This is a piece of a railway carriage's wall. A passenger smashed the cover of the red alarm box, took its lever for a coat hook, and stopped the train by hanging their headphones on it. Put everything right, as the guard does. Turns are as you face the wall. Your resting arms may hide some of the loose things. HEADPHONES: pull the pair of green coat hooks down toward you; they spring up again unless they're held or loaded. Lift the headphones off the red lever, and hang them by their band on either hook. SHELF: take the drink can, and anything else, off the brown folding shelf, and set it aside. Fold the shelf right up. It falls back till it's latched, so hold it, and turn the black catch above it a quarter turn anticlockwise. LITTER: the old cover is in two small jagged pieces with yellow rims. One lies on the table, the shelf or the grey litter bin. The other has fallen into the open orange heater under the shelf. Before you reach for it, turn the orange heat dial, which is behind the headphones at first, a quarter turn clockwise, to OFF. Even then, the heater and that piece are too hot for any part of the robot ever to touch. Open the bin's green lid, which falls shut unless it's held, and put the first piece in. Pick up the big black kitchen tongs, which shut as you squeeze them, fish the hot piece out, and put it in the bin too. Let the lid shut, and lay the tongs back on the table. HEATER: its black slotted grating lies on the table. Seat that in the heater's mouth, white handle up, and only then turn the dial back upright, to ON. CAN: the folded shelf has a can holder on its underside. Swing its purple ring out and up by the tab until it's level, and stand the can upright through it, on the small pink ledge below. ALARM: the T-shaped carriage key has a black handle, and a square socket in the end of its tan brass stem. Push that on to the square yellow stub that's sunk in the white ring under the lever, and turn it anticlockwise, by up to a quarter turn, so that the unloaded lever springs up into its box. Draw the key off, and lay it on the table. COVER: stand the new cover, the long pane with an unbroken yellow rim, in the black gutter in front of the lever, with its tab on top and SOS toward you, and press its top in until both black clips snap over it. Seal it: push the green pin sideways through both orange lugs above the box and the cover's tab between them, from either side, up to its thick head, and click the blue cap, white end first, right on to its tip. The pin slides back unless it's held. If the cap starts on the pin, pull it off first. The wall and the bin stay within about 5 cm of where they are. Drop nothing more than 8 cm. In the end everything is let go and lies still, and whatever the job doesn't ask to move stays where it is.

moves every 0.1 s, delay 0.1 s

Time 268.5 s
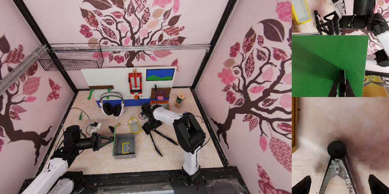C549 R510700347499600504580499560087 L453663315594522527522402502008

R502511495497501498500
R502509496497501498500
R502507496497501499500
R501505498
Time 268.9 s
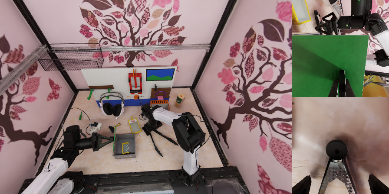C549 R511702346500600502580499560087 L453663315594522527522402502008

R500504498
R500504498
R500504498
R500503498
R500503498
hold
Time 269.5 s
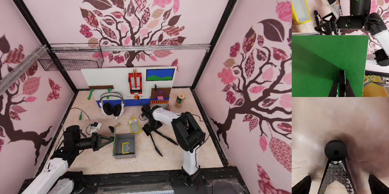C549 R511703346500600501580499560087 L453663315594522527522402502008

hold
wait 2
R504492492497501498500
R508483486494501496500
R507467488495500497500
